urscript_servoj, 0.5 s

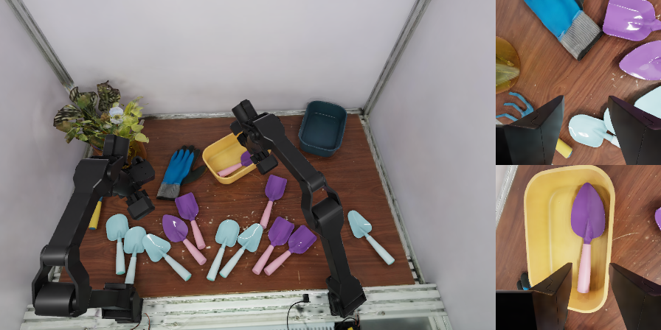R joints 31 128 128 -68 7 86, 452 -56 166, 39 10 -92, -75 -54 -37, 31. L joints -4 81 75 -67 0 53, 301 285 183, 30 -3 -95, -81 -54 -23, 37. Camera -111 -21 967, 53 -3 -84, -3 -100 1
servoj([0.5420, 2.2281, 2.2321, -1.1853, 0.1170, 1.4987]) # right
rq_move(162) # right
servoj([-0.0711, 1.4197, 1.3158, -1.1618, 0.0062, 0.9269]) # left
rq_move(145) # left

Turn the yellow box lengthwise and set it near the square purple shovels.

servoj([0.5483, 2.2780, 2.0821, -1.0346, 0.1183, 1.5237]) # right
rq_move(161) # right
servoj([0.1061, 1.2916, 1.1838, -1.1569, -0.0140, 1.1078]) # left
rq_move(144) # left
